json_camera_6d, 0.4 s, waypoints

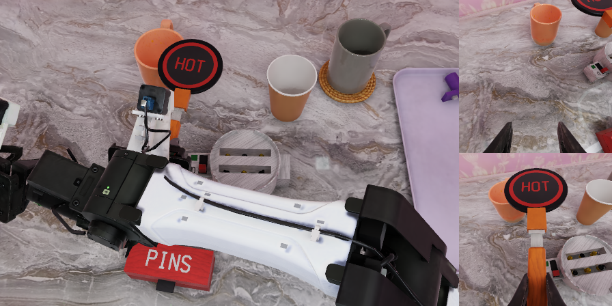R -87 -11 647, 17 -46 87, 98 17 -9, 17. L -274 11 625, 34 -32 88, 90 37 -21, 46. Camera 723, -2 -45 -89
{"right": {"position": [-0.087, -0.011, 0.647], "rotation": [0.110, -0.873, -0.476, 0.980, 0.175, -0.094], "gripper": 0.017}, "left": {"position": [-0.274, 0.011, 0.625], "rotation": [0.262, -0.869, -0.419, 0.903, 0.374, -0.210], "gripper": 0.046}}

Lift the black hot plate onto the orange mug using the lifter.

{"right": {"position": [-0.089, -0.003, 0.663], "rotation": [0.084, -0.899, -0.430, 0.982, 0.148, -0.118], "gripper": 0.000}, "left": {"position": [-0.274, 0.011, 0.626], "rotation": [0.262, -0.870, -0.418, 0.903, 0.374, -0.210], "gripper": 0.046}}
